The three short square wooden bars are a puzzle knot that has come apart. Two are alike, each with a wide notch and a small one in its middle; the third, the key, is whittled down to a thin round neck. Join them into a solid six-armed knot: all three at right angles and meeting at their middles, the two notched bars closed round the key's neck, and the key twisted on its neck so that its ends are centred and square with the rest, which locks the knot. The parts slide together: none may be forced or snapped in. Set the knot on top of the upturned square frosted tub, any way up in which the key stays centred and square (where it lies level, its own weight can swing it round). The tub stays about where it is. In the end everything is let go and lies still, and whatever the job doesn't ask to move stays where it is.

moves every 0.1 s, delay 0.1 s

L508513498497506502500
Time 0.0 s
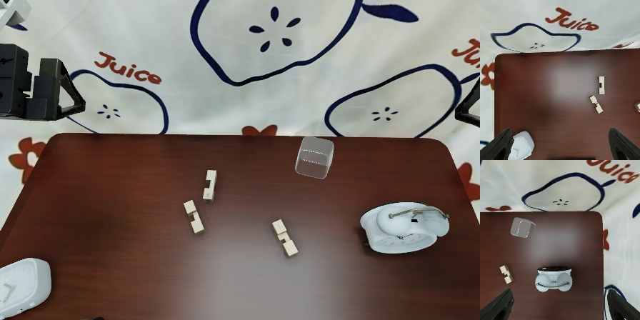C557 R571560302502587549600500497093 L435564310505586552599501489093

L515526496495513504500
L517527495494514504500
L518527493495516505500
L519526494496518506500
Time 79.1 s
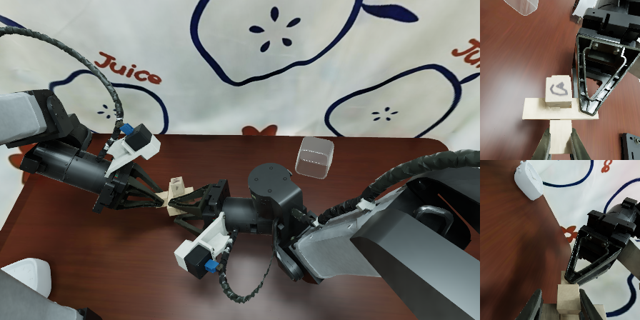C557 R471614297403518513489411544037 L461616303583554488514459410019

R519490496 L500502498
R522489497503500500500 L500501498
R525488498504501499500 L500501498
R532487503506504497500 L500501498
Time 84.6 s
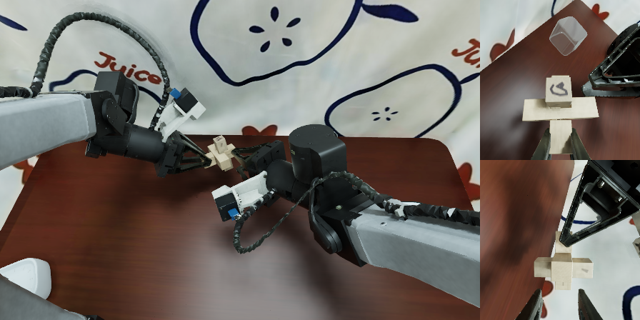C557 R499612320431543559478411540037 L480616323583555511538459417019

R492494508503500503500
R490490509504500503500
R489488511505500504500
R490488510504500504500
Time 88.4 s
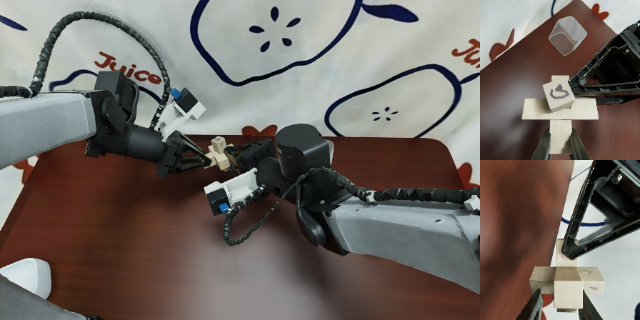C557 R495614323431542559480411540037 L480616323583555511538459417019

R497498510
R496499510
R496502509
R495503508
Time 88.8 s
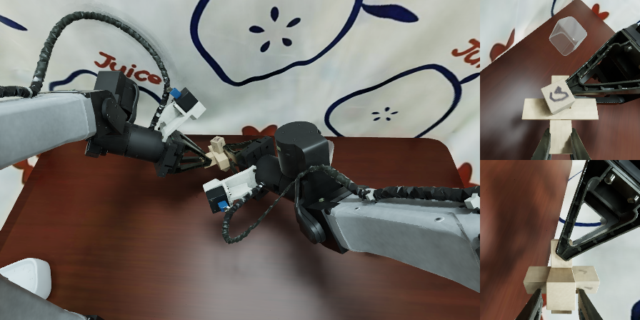C557 R494613324431541559481410539037 L480616323583555511538459417019

R494503507
R493503507
R492502506
R492501505
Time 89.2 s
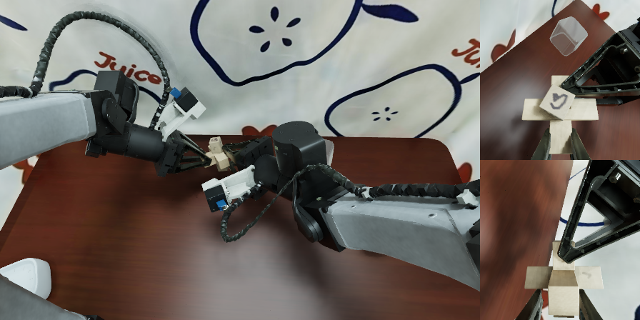C557 R494614325431542560481410540037 L480616323582555512539460417019

R492500505
R492500504
R492500504
R493499504
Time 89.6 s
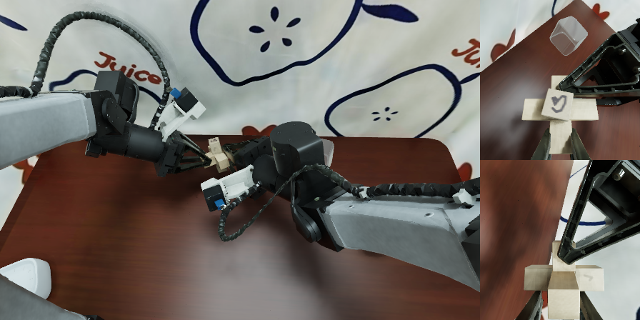C557 R494615325432542560481411540037 L480616323582555511539460417019

R495499505
R499499505
R502498504
R504498505
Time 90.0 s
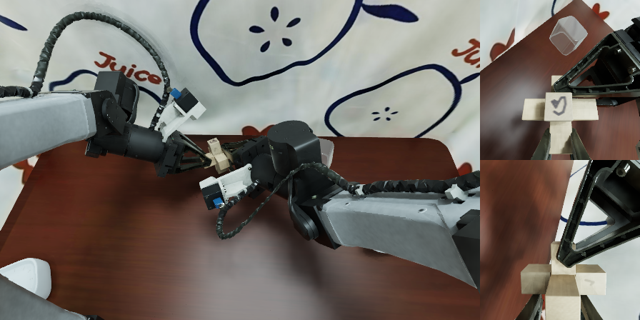C557 R493615326432542560481411541037 L480616323582555511539459417019

R504498505
R503498504
R502498503
R502498504
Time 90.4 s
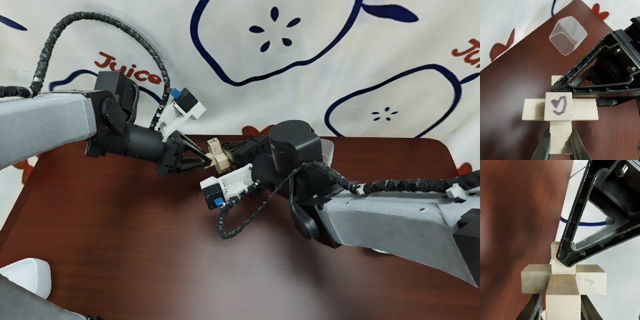C557 R493615326432542560481411541037 L480616323583555511539459417019

R501498504
R501498504
R501498503
R502499502
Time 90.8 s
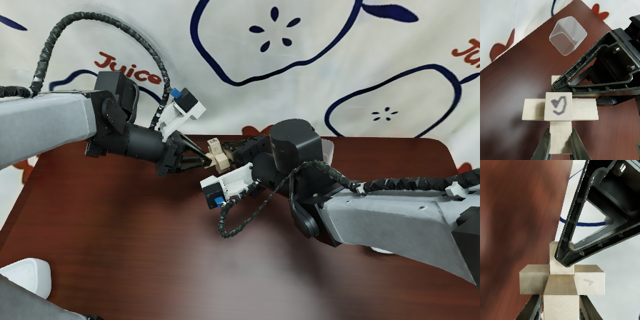C557 R493615326431542559481411541037 L480616323583555511538459417019

R502500502
R501500501
hold
hold
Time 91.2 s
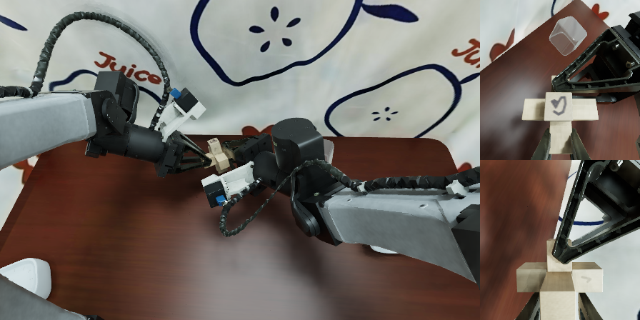C557 R494615327431541559482410540037 L480616323583555511538459417019

hold
R506496493
R512492486
R518488479
R521484474
R529483479500503500500
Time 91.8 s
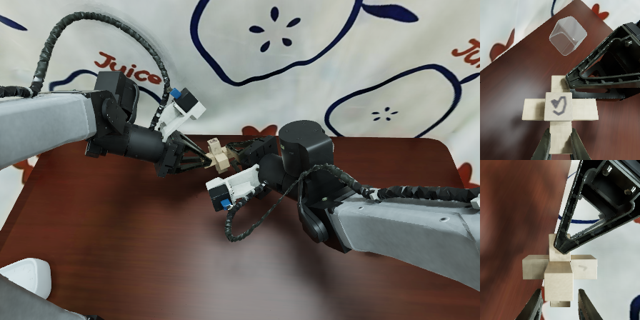C557 R496613325431541560481410540037 L480616323583555511538459417019

R536486483498506499500
R533493487497506498500
R535496491496508498500
R537498494496509498500
